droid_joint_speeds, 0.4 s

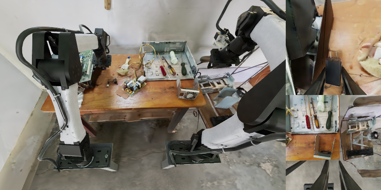R joints -21 86 84 -65 -7 -19, 326 -335 209, 40 -2 -91, -1 -100 1, 20. L joints -5 123 96 -40 -11 -3, 506 221 63, 40 16 -90, 4 -99 -16, 34. Camera -81 5 560, 58 -4 -81, -4 -100 2

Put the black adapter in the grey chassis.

[-0.02, -0.02, 0.01, -0.03, -0.01, -0.02, 0.77, 0.00, -0.01, 0.02, -0.04, 0.00, 0.00, 1.00]
